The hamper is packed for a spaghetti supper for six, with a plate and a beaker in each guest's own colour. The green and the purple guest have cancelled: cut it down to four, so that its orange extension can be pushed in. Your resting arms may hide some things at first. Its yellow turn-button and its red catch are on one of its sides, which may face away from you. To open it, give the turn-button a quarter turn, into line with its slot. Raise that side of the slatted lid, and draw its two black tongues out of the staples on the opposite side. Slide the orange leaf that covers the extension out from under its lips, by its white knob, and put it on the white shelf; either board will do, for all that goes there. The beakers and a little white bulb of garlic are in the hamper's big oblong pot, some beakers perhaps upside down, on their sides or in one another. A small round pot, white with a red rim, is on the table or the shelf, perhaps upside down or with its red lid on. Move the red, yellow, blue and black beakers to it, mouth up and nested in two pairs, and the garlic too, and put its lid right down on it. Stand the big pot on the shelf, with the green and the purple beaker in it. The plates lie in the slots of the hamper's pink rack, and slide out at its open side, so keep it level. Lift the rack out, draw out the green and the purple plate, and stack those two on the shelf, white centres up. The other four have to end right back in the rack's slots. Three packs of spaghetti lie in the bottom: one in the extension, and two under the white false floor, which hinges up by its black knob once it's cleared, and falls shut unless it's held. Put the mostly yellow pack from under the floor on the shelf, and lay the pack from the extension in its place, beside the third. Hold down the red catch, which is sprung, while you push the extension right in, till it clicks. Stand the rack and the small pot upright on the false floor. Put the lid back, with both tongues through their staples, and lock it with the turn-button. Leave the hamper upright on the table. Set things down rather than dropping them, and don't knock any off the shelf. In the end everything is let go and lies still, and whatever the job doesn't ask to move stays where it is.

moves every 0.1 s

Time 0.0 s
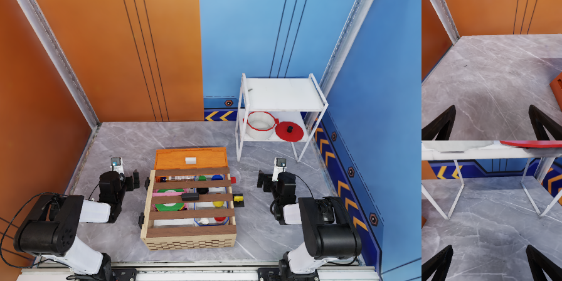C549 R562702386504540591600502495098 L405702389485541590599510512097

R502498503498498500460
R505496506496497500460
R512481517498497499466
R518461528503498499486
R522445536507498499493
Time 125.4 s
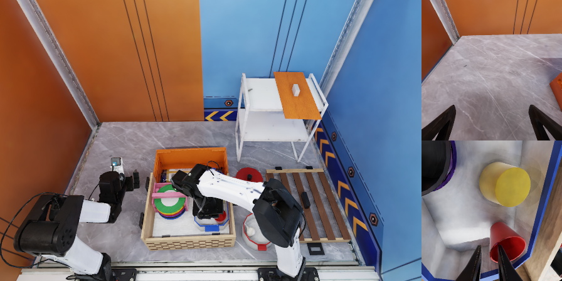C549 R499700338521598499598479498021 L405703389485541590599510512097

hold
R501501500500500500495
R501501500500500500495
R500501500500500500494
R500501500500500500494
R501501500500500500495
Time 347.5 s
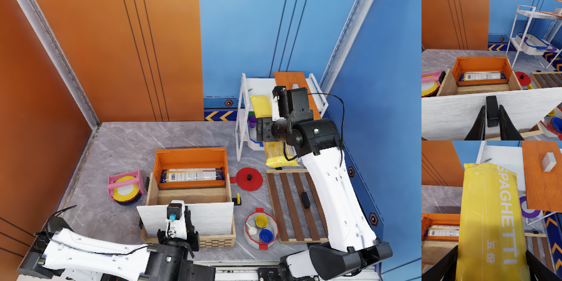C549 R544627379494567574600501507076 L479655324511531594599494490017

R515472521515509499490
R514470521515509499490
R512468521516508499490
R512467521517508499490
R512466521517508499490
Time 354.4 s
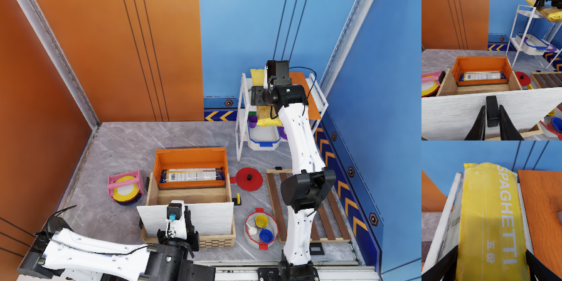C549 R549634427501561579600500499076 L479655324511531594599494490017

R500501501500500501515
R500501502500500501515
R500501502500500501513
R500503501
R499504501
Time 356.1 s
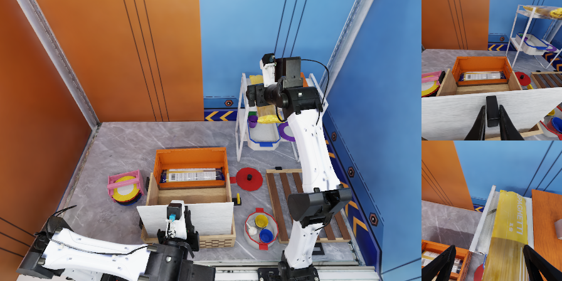C549 R540619413481553582597498524090 L479655324511531594599493490017

R465513472493477496500
R465511472493477496500
R465509473494476496500
R465509474495476497500
R464506475496476497500
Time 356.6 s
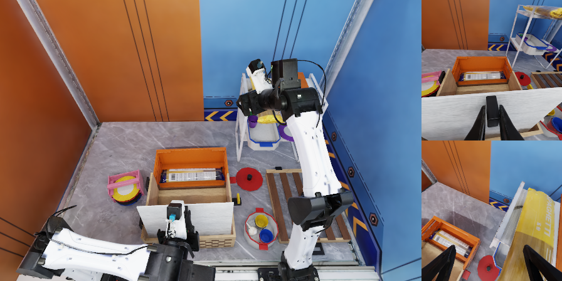C549 R530620405464557574588495547090 L479655324511531594599493490017

R463504477499477497500
R463501479501477498500
R463508480500477498500
R464513479499477498500
R463519483500477497500
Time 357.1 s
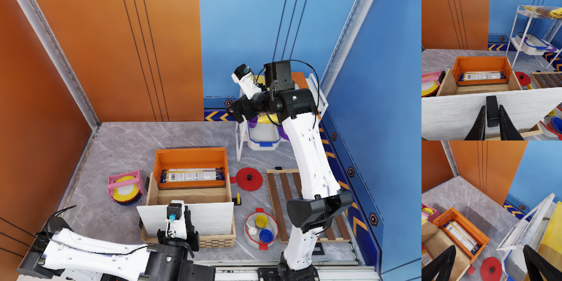C549 R519621399449557564574491567090 L479655324511531594599493490017

R461520488503477498500
R462527493504478499500
R464533496503480499500
R472526497503484500500
R473526498503485500500
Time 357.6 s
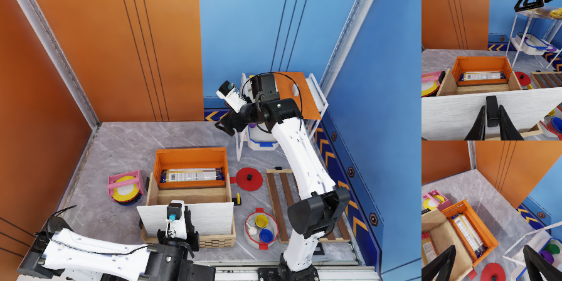C549 R509632397440559554560489579090 L479655324511531594599493490017

R474529497502486500500
R476526495501487500500
R475530494500487500500
R474533495500486500500
R477532494500487500500
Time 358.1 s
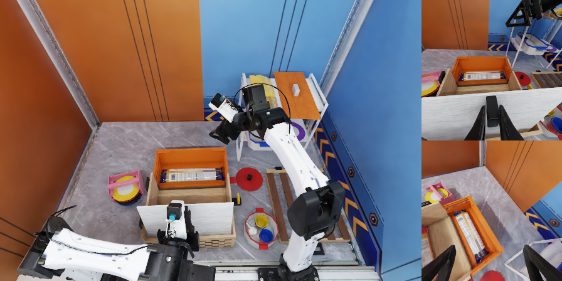C549 R503644397434559547549487586090 L479655324511531594599493490017

R475536494499486499500
R474539495499486499500
R476538495498487499500
R474547496496487499500
R474553497495486498500
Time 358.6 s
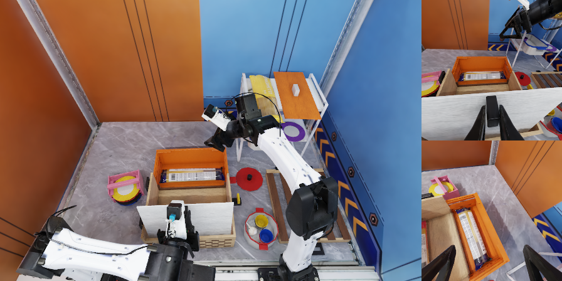C549 R498652396431559541540484590090 L479655324511531594599493490017

R476550496495487498500
R475552495494487498500
R475553494495486498500
R477546493495487499500
R476552492494487498500
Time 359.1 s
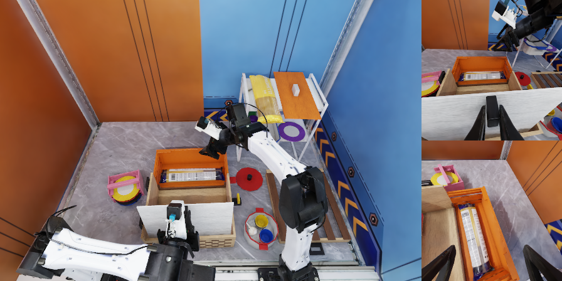C549 R491667397428561532528483595090 L479655324511531594599493490017

R476554492494486498500
R478548492495488498500
R479552490493488497500
R480555488492488497500
R480556487491488497500
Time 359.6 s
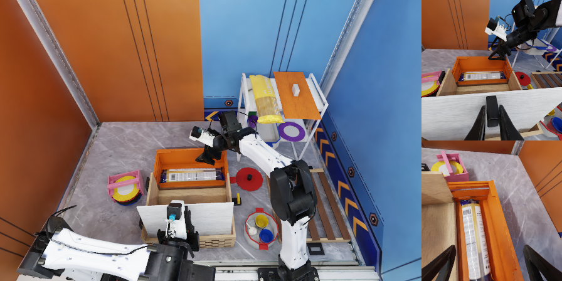C549 R485679397427564524518483597090 L479655324511531594599493490017

R481559485490488496500
R482554485491488496500
R483548485492489497500
R483542486492489498500
R484536487493490499500
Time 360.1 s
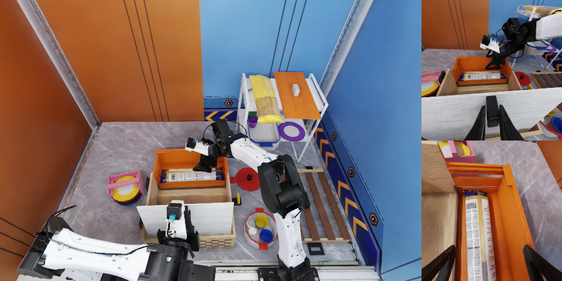C549 R481694396428568515508487599090 L479655324511531594599493490017

R484532488493491500500
R485528489493492500500
R487522490494493501500
R487521490494493501500
R488521489493493500500
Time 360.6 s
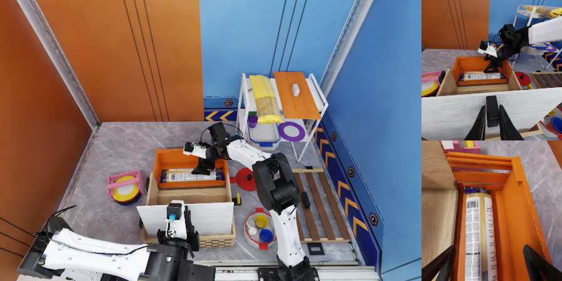C549 R478699396428568512504487599090 L479655324511531594599493490017

R489521488493494500500
R489522487493494500500
R490523486492494500500
R490523487492494500500
R490524487492494499500
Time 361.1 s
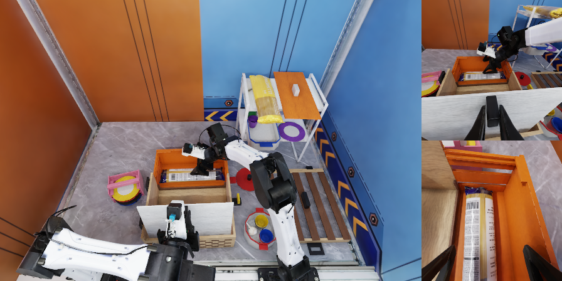C549 R477700396428568510501487599090 L479655324511531594599493490017

R490523487492494499500
R492522488492495499500
R494523488492496499500
R496523489492496499500
R496523489492497499500
R496522489492497499500
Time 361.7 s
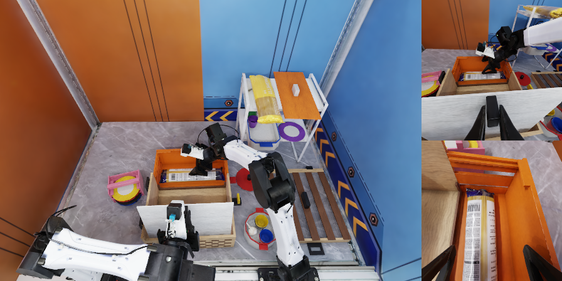C549 R475701395427568508500487599090 L479655324511531594599493490017

R496523489492497499500
R497521490493497498500
R500519494495499498500
R500509494496499498500
R500499495
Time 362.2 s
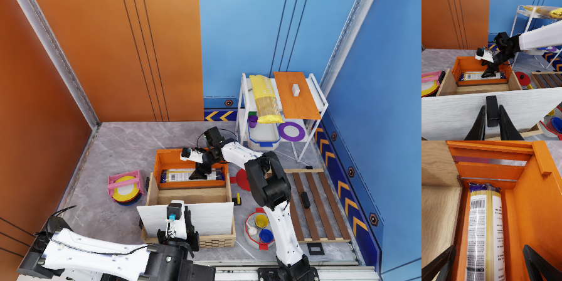C549 R475707394428569503498493600089 L479655324511531594599493490017

R500497496
R499497497
R499497498
R498497499
R499497499
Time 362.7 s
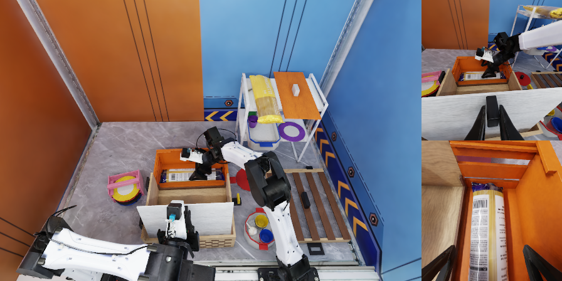C549 R475707393428570502497494600089 L479655324511531594599493490017

R499497500
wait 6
R500506501499499500495
R500514501497499498495
R500520501496499498500
R501527500494500497500
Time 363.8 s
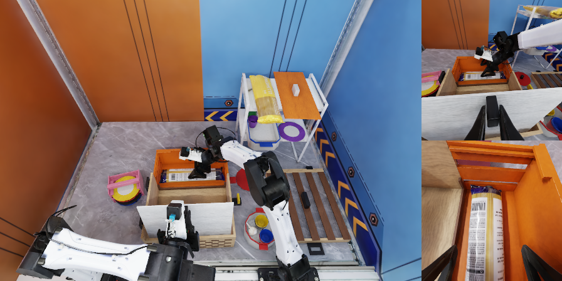C549 R474707394428569501496494600085 L479655324511531594599493490017

R503531497493500496500
R503529497494500497500
R503524498495500497500
R502521499496500498500
R502517499497500498500
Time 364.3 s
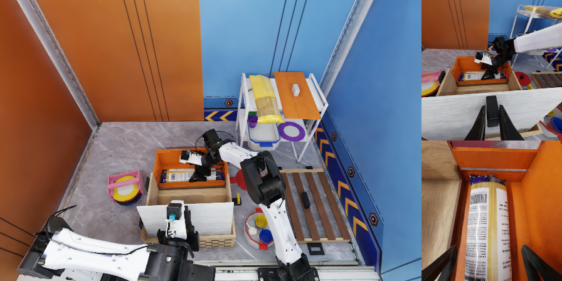C549 R474713393430571498496499600085 L479655324511531594599493490017

R502518499497500498500
R502518499496500498500
R503520499496500498500
R503521498496500498500
R503518497496500498500
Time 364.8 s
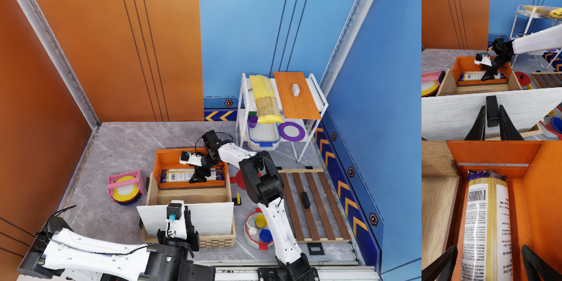C549 R474715393430571497495500600085 L479655324511531594599493490017

R503515498497500498500
R503513498497500498500
R503512498497501499500
R503513498497501499500
R503513498497501499500
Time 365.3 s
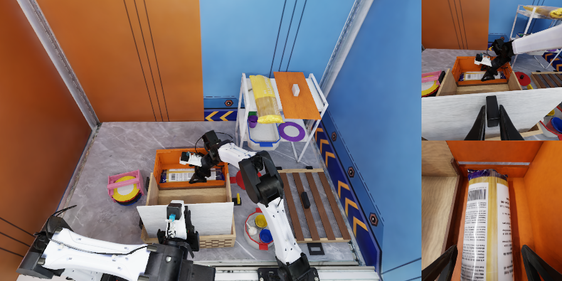C549 R474716393430572496495501600085 L479655324511531594599493490017

R503513498497500499500
R503510499
R502505499
hold
hold
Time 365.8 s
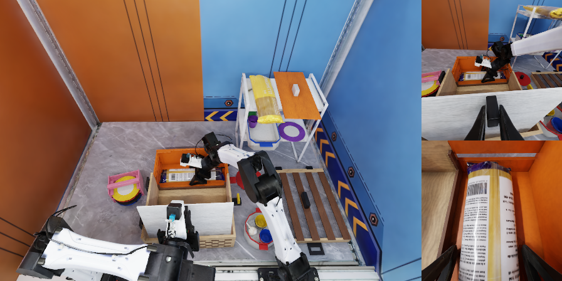C549 R474719393431572494495503600085 L479655324511531594599493490017

R501500500500501499460
R501500500500501499460
R501500500500500499460
R501501501500501499460
R501501500500501499460
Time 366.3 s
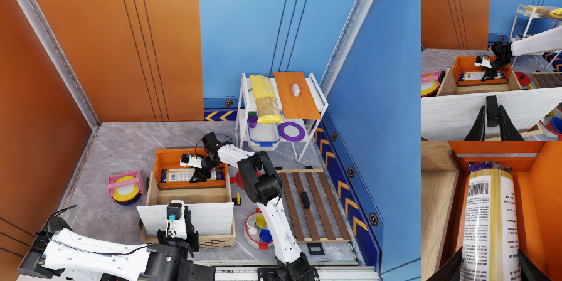C549 R474719393431572494495503600060 L479655324511531594599493490017

R501500500500500499460
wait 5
R500485498500500500490
R500469496499500501490
R498453498500499503490
R496436500503499505490
R492426503507499507490
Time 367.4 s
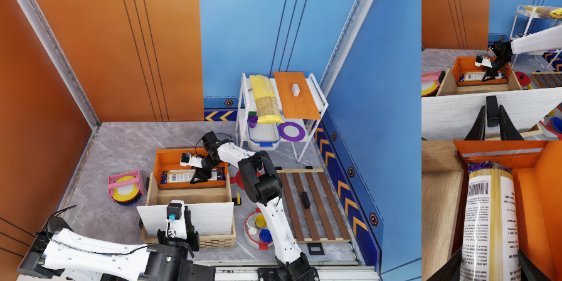C549 R476717390434574490495510599060 L479655324511531594599493490017

R490429506510499509490
R486420511514499512490
R485427513514499513490
R483432503515500514490
R481437493515500515490
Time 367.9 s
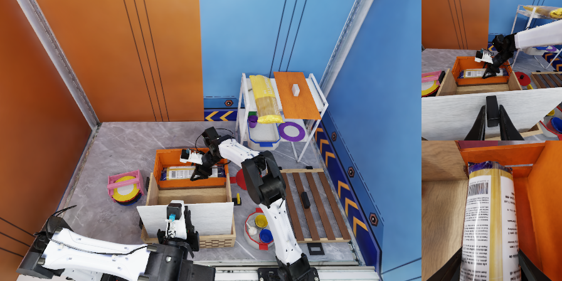C549 R476710389433574492497507600060 L479655324511531594599493490017

R482443481513500514490
R482448476512499513490
R482452479512498513490
R485455483512499513490
R486456489512499513490
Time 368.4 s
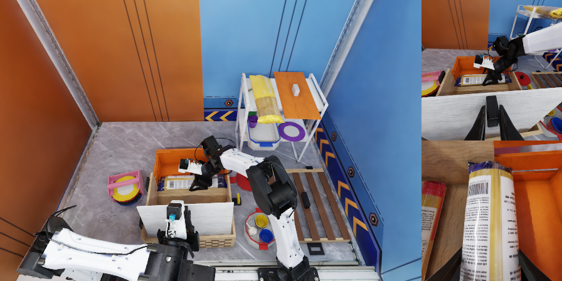C549 R476708375433574492497508600060 L479655324511531594599493490017

R486456492512499513490
R486459493512499512490
R487463492511499510490
R488467491509499509490
R489469493508499509490
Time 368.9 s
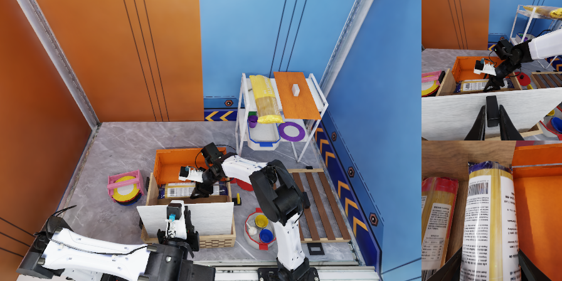C549 R477709368435575491497509600060 L479655324511531594599493490017

R488468499509499510490
R488468501509499510490
R487466503509499510490
R487466502509499510490
R487465503509499510490
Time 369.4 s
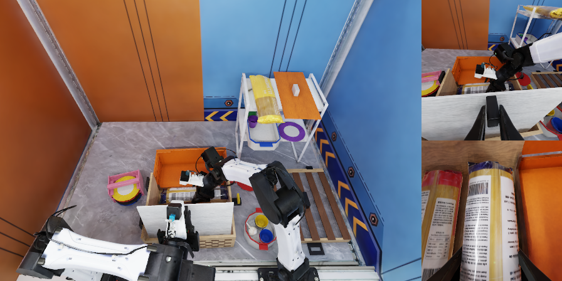C549 R479711364437577490498511599060 L479655324511531594599493490017

R487466502509499510490
R487468502508499510490
R487469501508499510490
R487469502508498510490
R487467505508499510490
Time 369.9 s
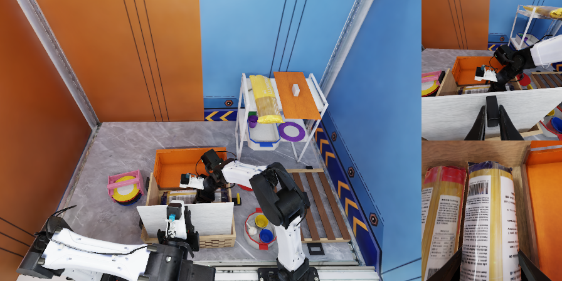C549 R479713362438578489498512599060 L479655324511531594599493490017

R487466507509499510490
R487466507509499511490
R487466507509499511490
R487465507508499511490
R487468507508499510490
R488475506506498509490
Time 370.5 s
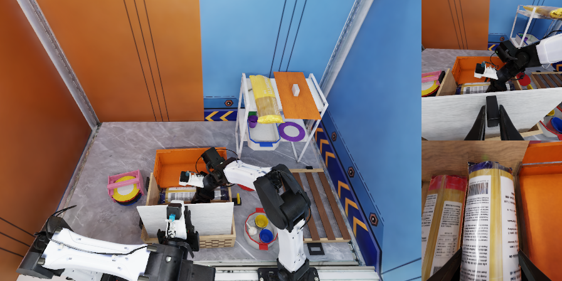C549 R478708363436576493498507600060 L479655324511531594599493490017

R490484504503498507490
R493493500500498504490
R495497500
R496498500
R497498501
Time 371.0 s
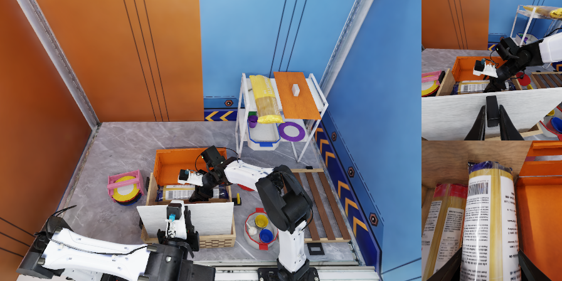C549 R476704363432573494496505600060 L479655324511531594599493490017

R498499502
R498499503
R499500503
R499501502
R501503500
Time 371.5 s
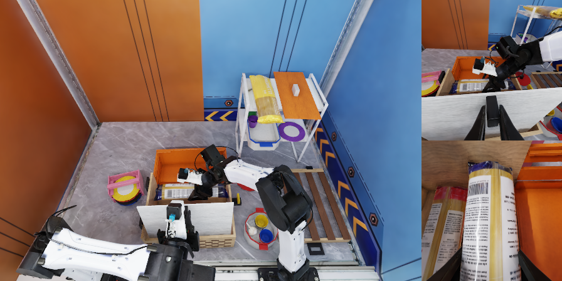C549 R475703364431572495496504600060 L479655324511531594599493490017

R501504500
R501504500
R501504500
R499509503502500501490
R497514506503500502490
R497519505503500502490
R500524502
R502526498
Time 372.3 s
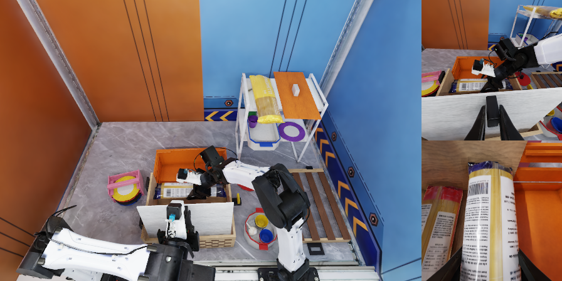C549 R474706366429571497496500600060 L479655324511531594599493490017

R504527496
R504526496
R504524496
R504522496
R505521495499500499490
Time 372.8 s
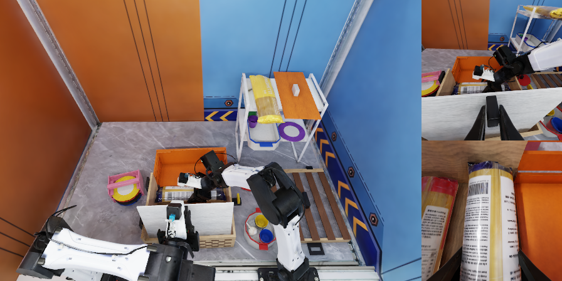C549 R474712366429571497496500600060 L479655324511531594599493490017

R505517495
R505516494
R506517493498500498490
R506516493498500498490
R507518492497500497490
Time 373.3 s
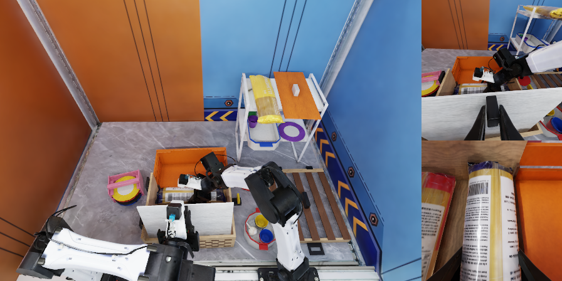C549 R474715366429571497496501600060 L479655324511531594599493490017

R508519490496500497490
R508518490496500497490
R508517490497500497490
R507514491497500498490
R507512492498500498490
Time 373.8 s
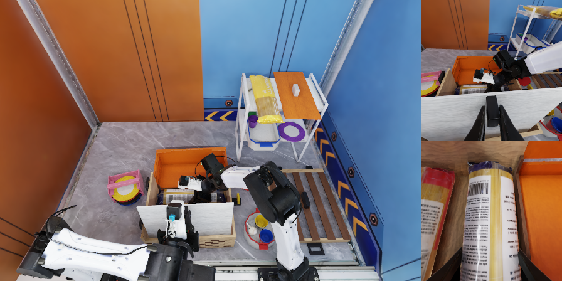C549 R474717366430571496496502600060 L479655324511531594599493490017

R506512493
R506512493
R506510493
R504507496
R503506497
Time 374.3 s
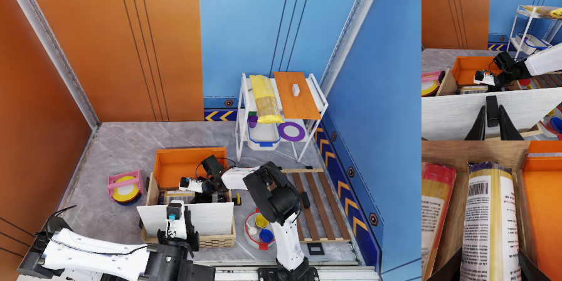C549 R475719365430572495496503600060 L479655324511531594599493490017

R503505496
R503505497
R503505497
R503505497
R503505497
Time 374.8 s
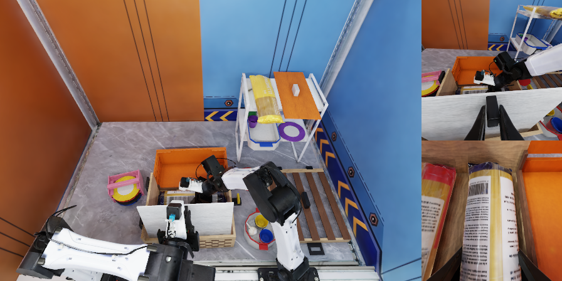C549 R475719365430571495496503600060 L479655324511531594599493490017

R503505497
R503505497
R503505497
R503505497
R503505497498501498517
R503505497498501498517
R503505497498501498515
R504505500500501497500
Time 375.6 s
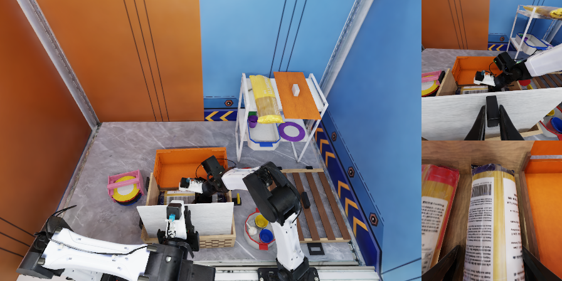C549 R475719364429570494495503600076 L479655324511531594599493490017

R504504501500501497500
R504505500500501497500
R504505500500502497500
R504504501500502497500
R504504500500501497500
R504504500500501497500
R504504501500501497500
R504504500499501497500
R504504500499502497500
R504504500499502497500
R503504501499502497500
R503504500499501497500
R503504500
R503503501
R503503501
R503503501
R503503501
R503503501
R503503501
R503503501
R503492501501502500500
R503481501504502501500
R503467502506502503500
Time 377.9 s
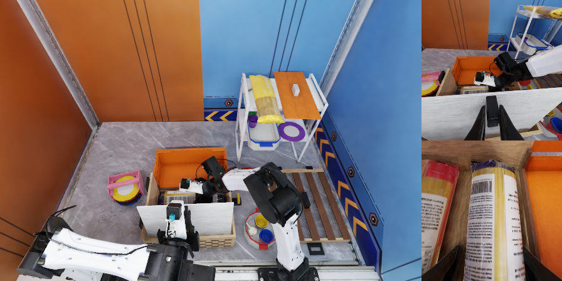C549 R476719363431572496496501600076 L479655324511531594599493490017

R500453502508501506500
R504445504505507505460
R510441506501514503460
R515448508497518501460
R516456511495520499460
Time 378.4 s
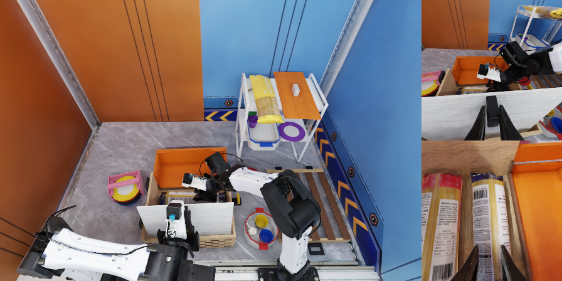C549 R482707362435576505509501600017 L479655324511531594599493490017

R517465512494521498473
R517466515494522498495
R500500500500500500500 L500500500500500500500
R500500500500500500500
R496499501501498502500
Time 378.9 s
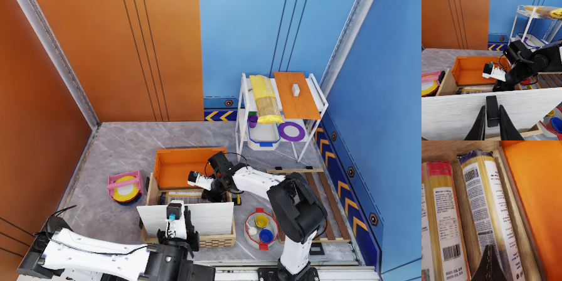C549 R489709361446584505524509597000 L479655324511531594599493490017

R495493504502499504500
R490488507504499506500
R489487508504498507500
R489486508504498507500
R488485509504498507500
R488486508504498507500
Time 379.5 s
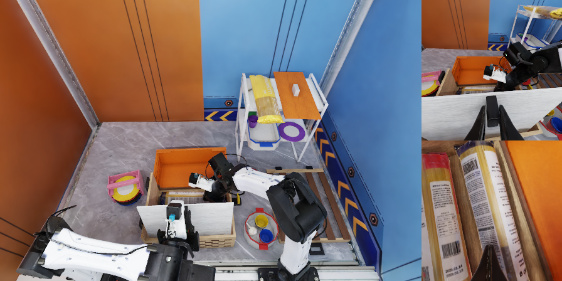C549 R490710360447585505524509597000 L479655324511531594599493490017

R489486508504498507500
R490487507503499506500
R492489506503499504500
R495491505502499503500
R498494503
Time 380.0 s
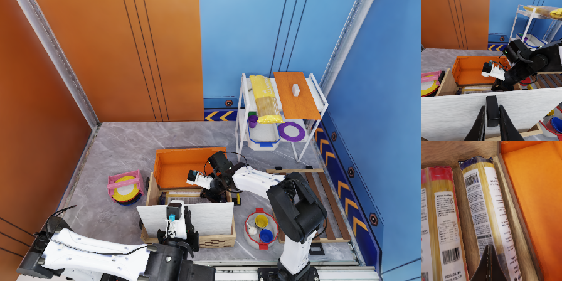C549 R487707362443582507522508597000 L479655324511531594599493490017

R500498500
hold
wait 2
R505490495497501498500
R509480489495501496500
R515471494494509493500
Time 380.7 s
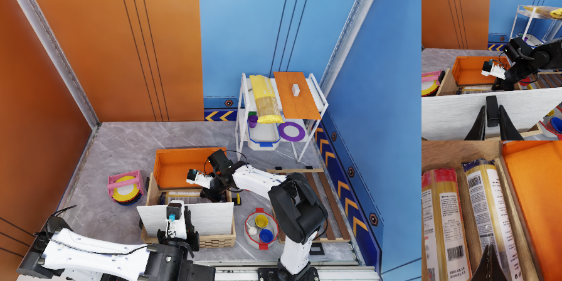C549 R487704361443582505522509597000 L479655324511531594599493490017

R520466501494516491500
R525474506493522489500
R528484507492525488500
R531493506490526487500
R532494506491526487500
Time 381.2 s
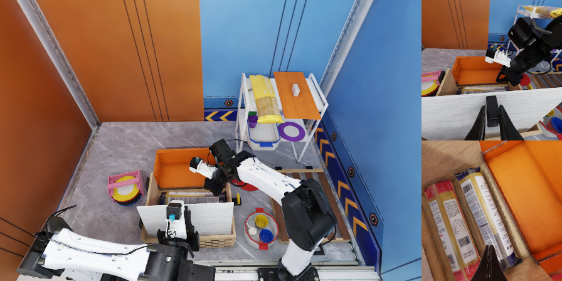C549 R492693364451586512542512590000 L479655324511531594599493490017

R531491507492526488500
R531490507493526489500
R531489507493525489500
R531489507493525489500
R530490507493525489500
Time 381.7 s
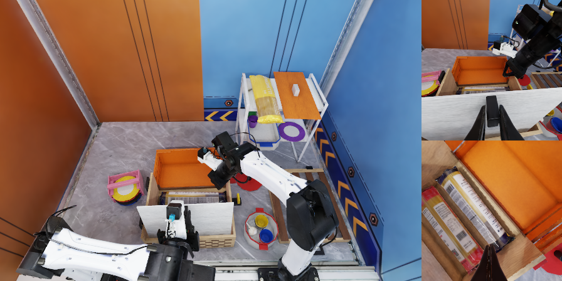C549 R500687367462591517564513576000 L479655324511531594599493490017

R530492506493526488500
R531496505492526488500
R532498505491525487500
R532501506490525487500
R532503506490525486500
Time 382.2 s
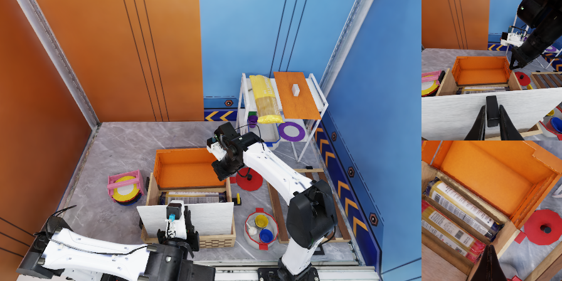C549 R506681371472594521581511558000 L479655324511531594599493490017

R531505504490525486500
R532504503490525486500
R531503503490525487500 L507505507493503500500
R531503504491524487500 L515510514486506501500
R528504503491522488500 L516512526481508501500
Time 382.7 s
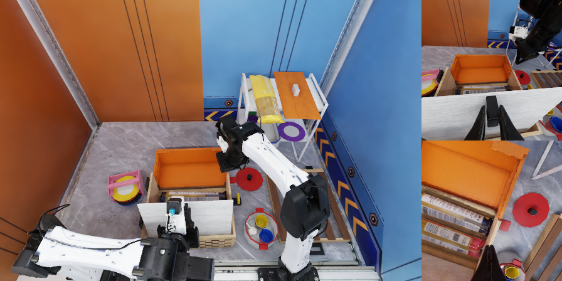C549 R513678375486597519594507533000 L479656327512537592599492490017

R526505501491521489500 L517514534478509501500
R524505501491519490500 L516517537477509500500
R523505500492517490500 L515519537478509501500
R519507499493513491500 L515515523485509502500
R518507498493511491500 L513518521486509503500
